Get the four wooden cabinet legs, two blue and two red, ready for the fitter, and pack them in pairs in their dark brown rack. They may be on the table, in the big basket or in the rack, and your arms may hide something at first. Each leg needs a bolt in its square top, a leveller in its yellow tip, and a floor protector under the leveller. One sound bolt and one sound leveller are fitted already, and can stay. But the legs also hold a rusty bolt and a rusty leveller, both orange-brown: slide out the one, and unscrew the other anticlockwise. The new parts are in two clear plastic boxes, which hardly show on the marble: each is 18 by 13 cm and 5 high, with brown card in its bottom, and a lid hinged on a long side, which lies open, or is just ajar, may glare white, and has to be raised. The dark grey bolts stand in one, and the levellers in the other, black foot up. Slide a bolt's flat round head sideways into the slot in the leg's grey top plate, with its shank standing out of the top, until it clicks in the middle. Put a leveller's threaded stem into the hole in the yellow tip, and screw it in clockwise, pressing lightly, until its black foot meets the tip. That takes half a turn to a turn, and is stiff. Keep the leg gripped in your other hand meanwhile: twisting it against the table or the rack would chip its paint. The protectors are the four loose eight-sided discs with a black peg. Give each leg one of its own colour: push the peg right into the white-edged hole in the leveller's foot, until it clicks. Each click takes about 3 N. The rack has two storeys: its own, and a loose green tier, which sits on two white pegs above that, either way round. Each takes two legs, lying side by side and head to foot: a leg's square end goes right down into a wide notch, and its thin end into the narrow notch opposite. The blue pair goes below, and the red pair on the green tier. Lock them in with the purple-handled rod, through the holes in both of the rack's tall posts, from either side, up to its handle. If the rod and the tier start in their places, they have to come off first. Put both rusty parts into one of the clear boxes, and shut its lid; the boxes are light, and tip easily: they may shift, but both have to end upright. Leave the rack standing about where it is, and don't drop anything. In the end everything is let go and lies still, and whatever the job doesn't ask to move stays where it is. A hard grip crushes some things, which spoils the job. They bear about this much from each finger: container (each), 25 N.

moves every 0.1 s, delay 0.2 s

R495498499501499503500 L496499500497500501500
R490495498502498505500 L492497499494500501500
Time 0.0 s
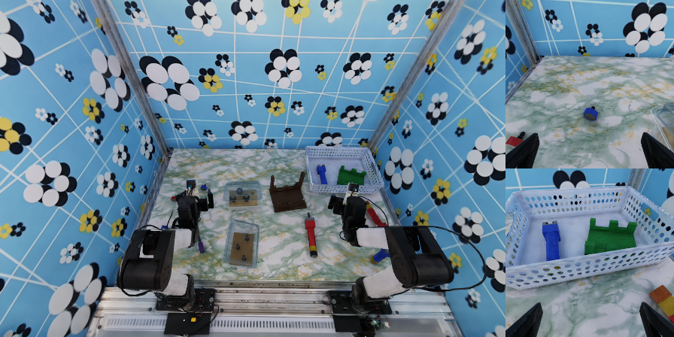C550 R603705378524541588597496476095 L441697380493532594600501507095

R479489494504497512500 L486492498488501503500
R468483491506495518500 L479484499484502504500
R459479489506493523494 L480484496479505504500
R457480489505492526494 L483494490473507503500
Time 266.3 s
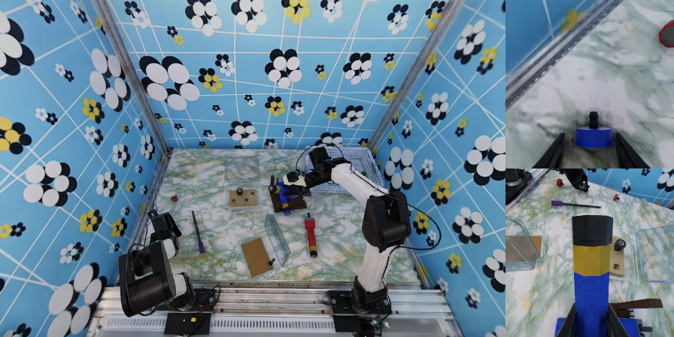C550 R531684371417555493479480596026 L405724345456573553577500564045

L500497505502502501460
L500498503501502500460
L500499502501501500472
L500499501500501500472
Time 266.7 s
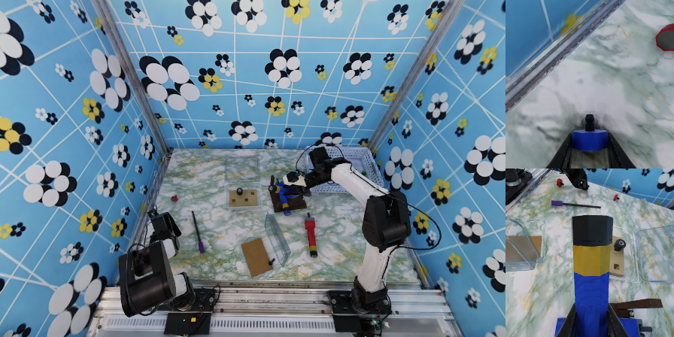C550 R531684371417555493479480596026 L405723346456571554578500563029

L501499501500500500472
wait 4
L499495500
L499491500
L500479501500501501490
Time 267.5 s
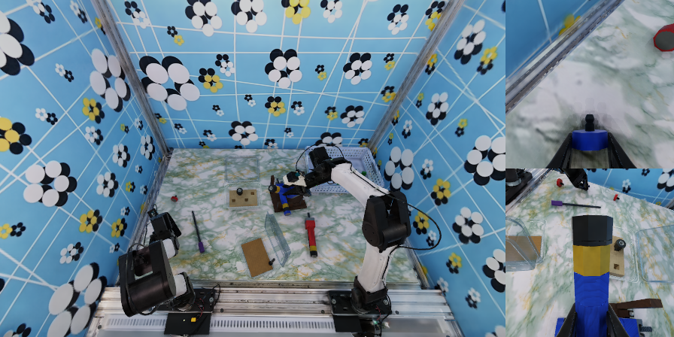C550 R531684371417555493479480596026 L405723346456572554578500563029

L500469502499502503490
L504460502497507506490
L509459500493511509490
L516463498488516511490
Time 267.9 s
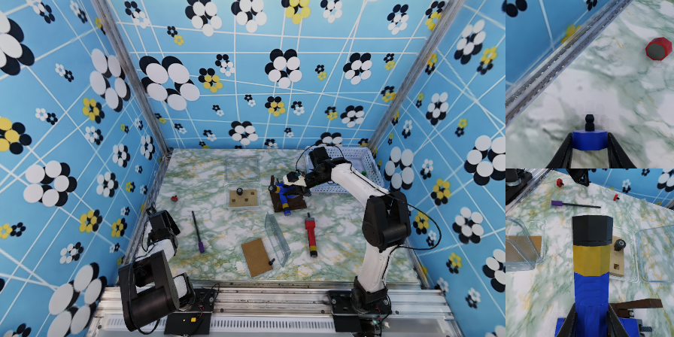C550 R531684371417555493479480596026 L405714348455569557579500562029

L520467497485518512490
L522471496484519513490
L524473495485520514490
L524475495486521515490
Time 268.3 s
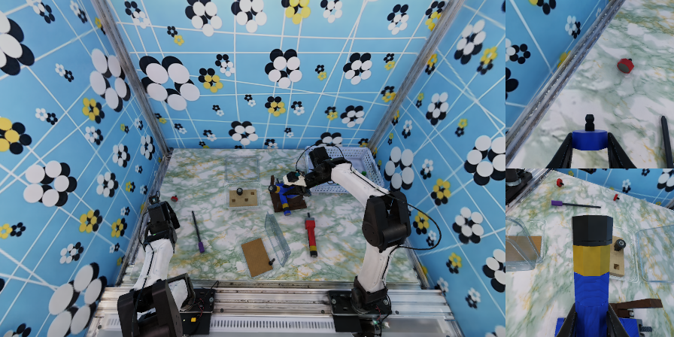C550 R531684371417555493479480596026 L411700350458568560588513546029

L524475497487521515490
L523475499489521515490
L524475500490521515490
L524475500491521516490
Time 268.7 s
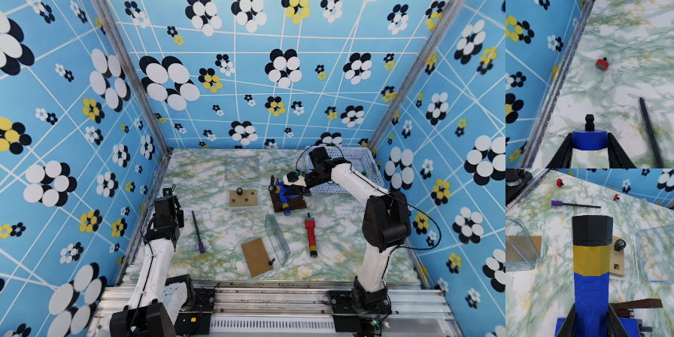C550 R531684371417555493479480596026 L419692351463569562593529523029

L525475500492521516490
L525475501493521516490
L525475501494521516490
L525476501495521516490
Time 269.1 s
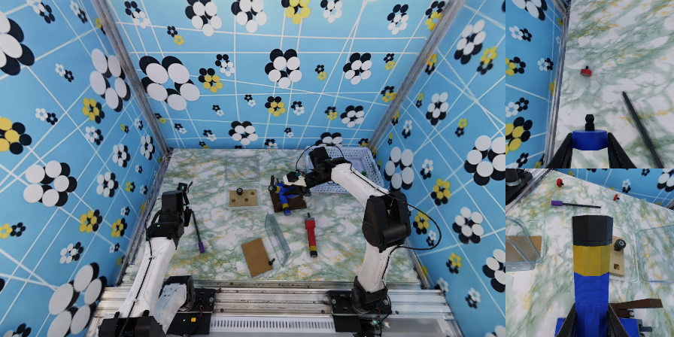C550 R531684371417555493479480596026 L429685352469569565591542498029

L525476502495521516490
L526477502496521516490
L526478503496521516490
L527480504496521517490
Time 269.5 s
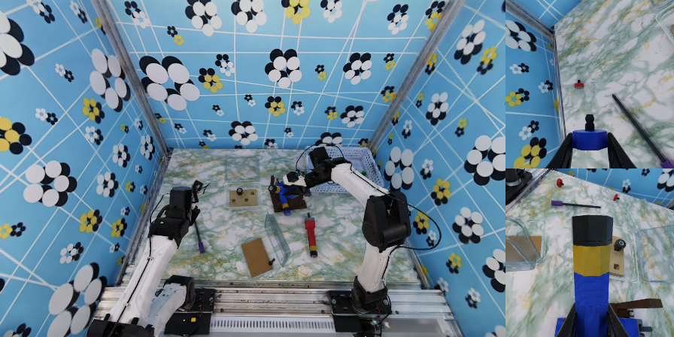C550 R531684371417555493479480596026 L438679354476568569581554475029

L527481504496521517490
L528481504497521517490
L529481504498521517490
L530481505499520517490
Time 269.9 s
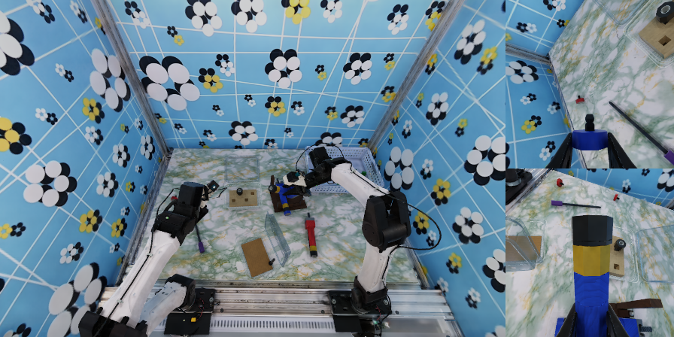C550 R531684371417555493479480596026 L448673355483567572564563456029

L531481505499520517490
L531482505500520517490
L532482505501520518490
L533483506501520518490
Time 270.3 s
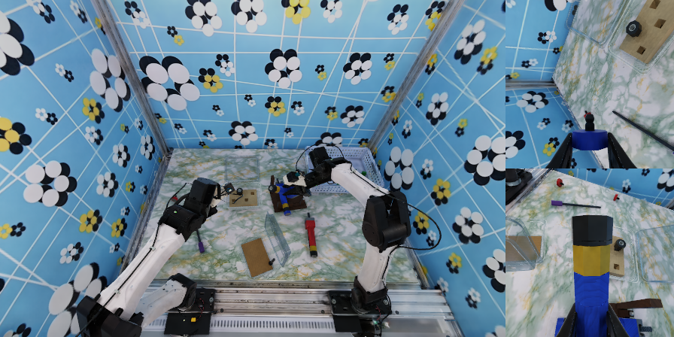C550 R531684371417555493479480596026 L460668357490566574541571443029

L535483506501520518490
L536483507502520518490
L537484506503520518490
L539486506503519518490
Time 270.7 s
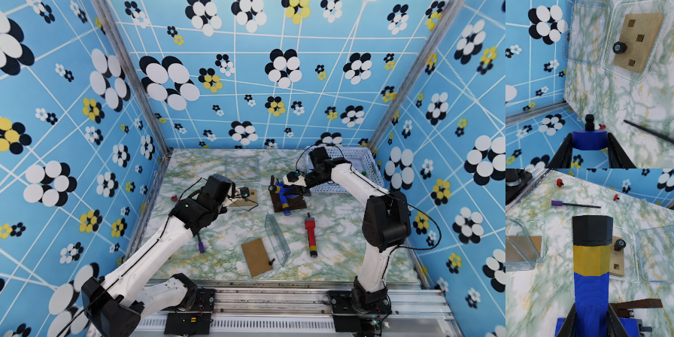C550 R531684371417555493479480596026 L472665359497565576515576436029

L541487507504519518490
L528489506504513513490
L528491505504512512490
L532490506505513512490
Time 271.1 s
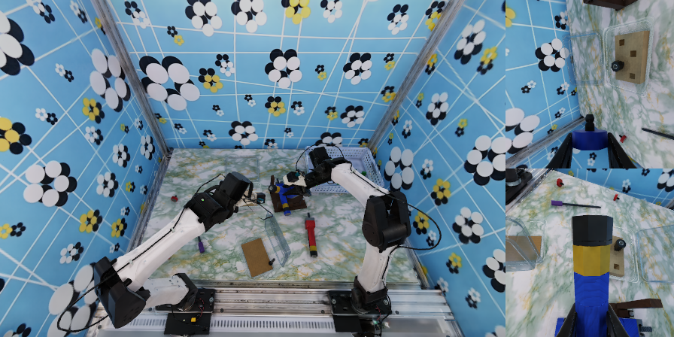C550 R531684371417555493479480596026 L486663360502564577488576437029

L530489506505512510490
L533493506505512510490
L531493506505511510490
L530492506505510508490
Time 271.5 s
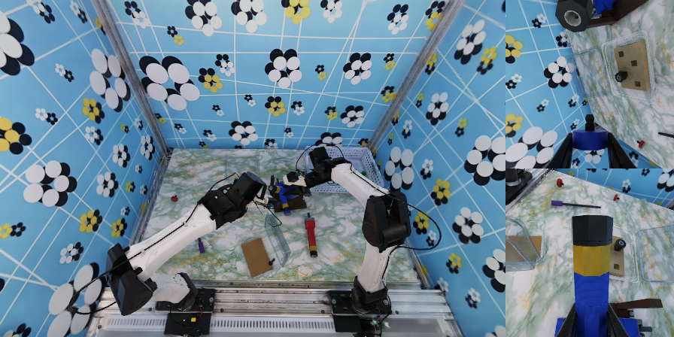C550 R531684371417555493479480596026 L494663361505563577472575440029

L528494506505509507490
L523495505505507506490
L521494504505506505490
L519495504504505503490
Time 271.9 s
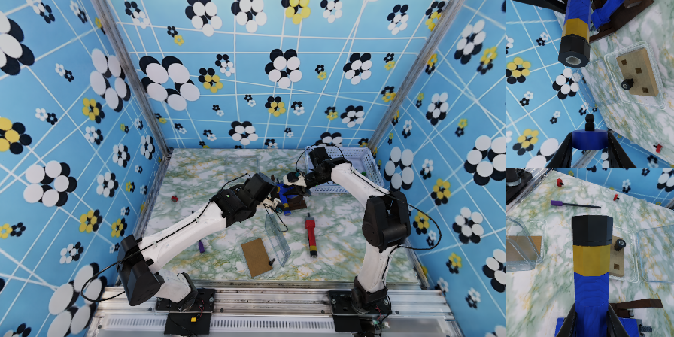C550 R531684371417555493479480596026 L502663361508562578459573446029

L516495504504504502490
L514494504504503501490
L514495503504503501490
L512494503503502501490
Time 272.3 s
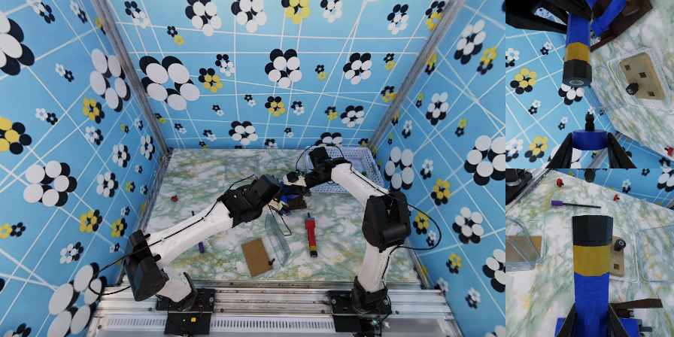C550 R531684371417555493479480596026 L507664362510561578453572449029

L512495503503502501490
L512495504503502501490
L509495503
L507495503
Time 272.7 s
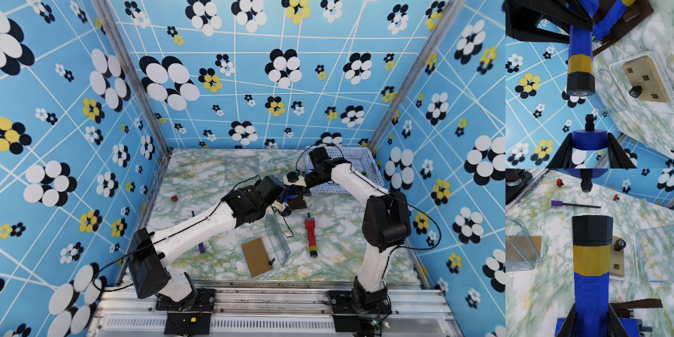C550 R531684371417555493479480596026 L510665362510561579450572451029

L505493503
L505493502
L505493502
L505493502
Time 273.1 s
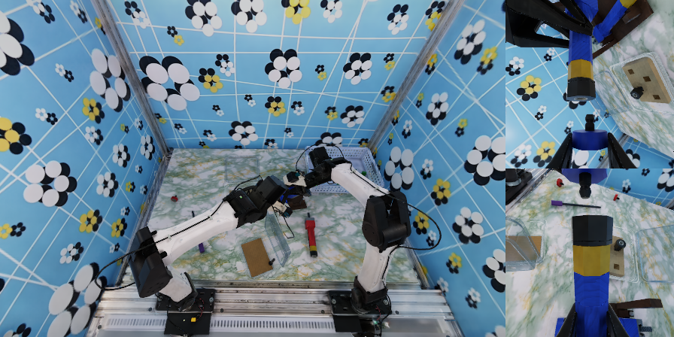C550 R531684371417555493479480596026 L510665362511561579449571452029

L504495502
L502497501
hold
hold
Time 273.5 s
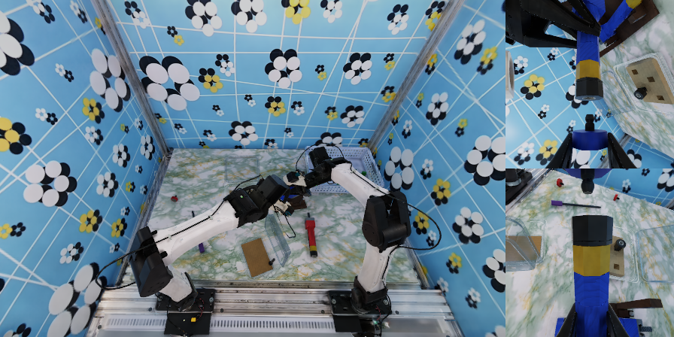C550 R531684371417555493479480596026 L511664363511559580450573453029

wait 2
L500501500
L501502501
L503503502
L505505502
L506505502501499500490
L506505502
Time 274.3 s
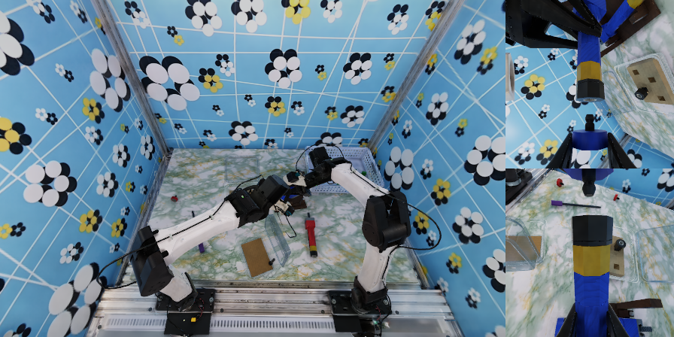C550 R531684371417555493479480596026 L512664363511559580450572453029

L504503502
L502502502
hold
hold
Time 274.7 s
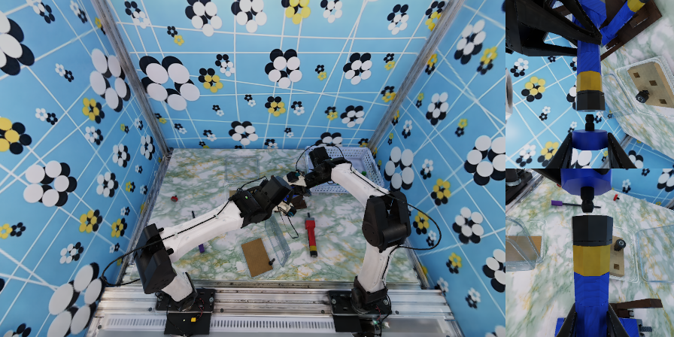C550 R531684371417555493479480596026 L514665363511558580449573454029

hold
L500502500
L500502500
L500502500
L499502499
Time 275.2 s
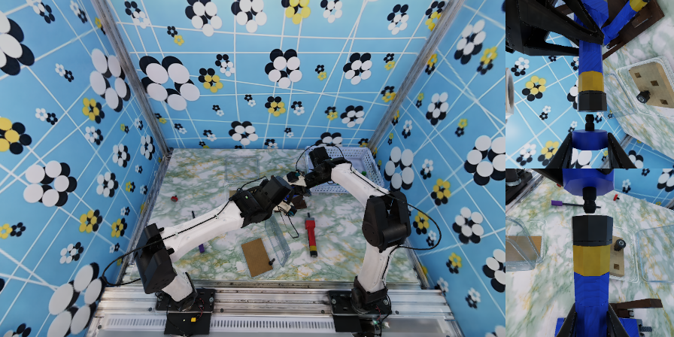C550 R531684371417555493479480596026 L514665364510558581450573454029

hold
hold
L499502499
L499502499
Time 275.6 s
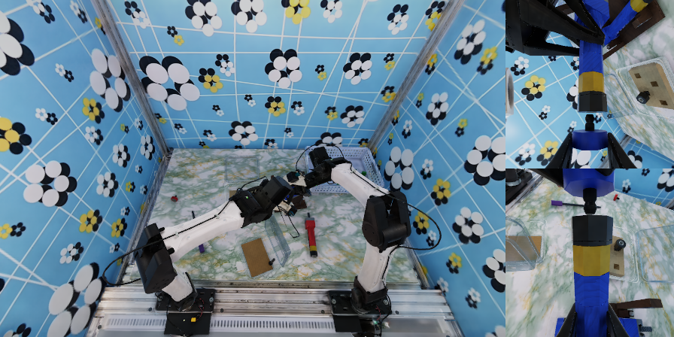C550 R531684371417555493479480596026 L514665364510558581450573454029

hold
L499502499
L499502499
hold
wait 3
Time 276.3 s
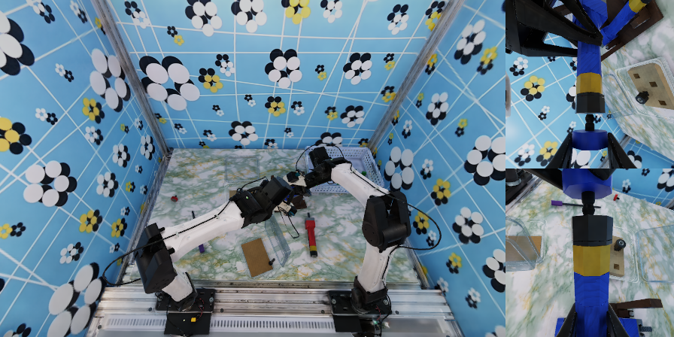C550 R531684371417555493479480596026 L514666363510558581450573453029

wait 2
L500499501
L501500501
L501501502
L503502503
L504504504
L506506504
L508509505
L508509504
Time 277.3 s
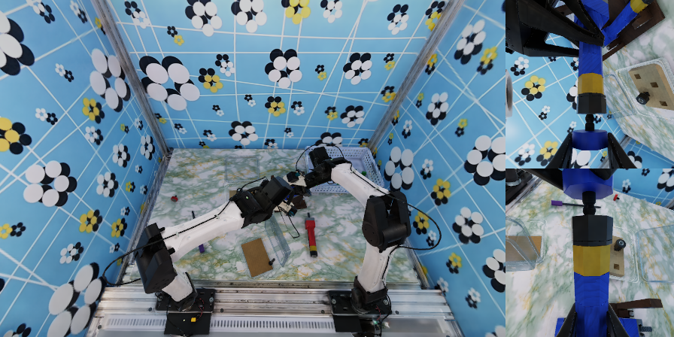C550 R531684371417555493479480596026 L514666364511558581451574454029

L509509504
L509508504
L508507504
L510508504
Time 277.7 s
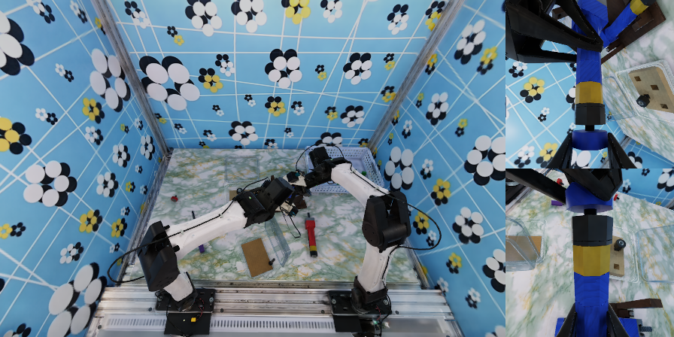C550 R531684371417555493479480596026 L516668365510558581450573454029

L511509504
R499498499 L510508504
R498497498 L510508503
R497497497 L511508503498502498490
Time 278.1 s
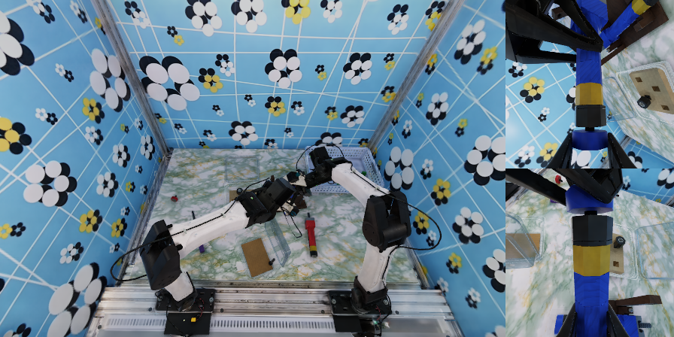C550 R532684372418557494479480596026 L516669365509557582450573454029

R497497497 L510508502498502498490
R497497497 L509506501
R497497497 L508506501
R497497497 L508506501
